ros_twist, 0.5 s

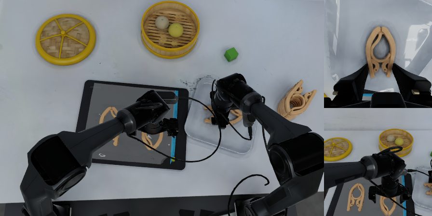R 305 -208 22, -1 0 -100, -100 5 1, 63. L 242 5 40, -1 0 -100, 3 100 0, 99. Camera 3 26 901, 34 -6 -94, -3 -100 5

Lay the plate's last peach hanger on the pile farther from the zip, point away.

right_twist: {linear: {x: -0.046, y: 0.090, z: 0.122}, angular: {x: 0.50, y: -0.12, z: 0.27}}
right_gripper: {position: 0.057}
left_twist: {linear: {x: -0.031, y: -0.001, z: 0.140}, angular: {x: -0.52, y: 0.17, z: 0.28}}
left_gripper: {position: 0.100}
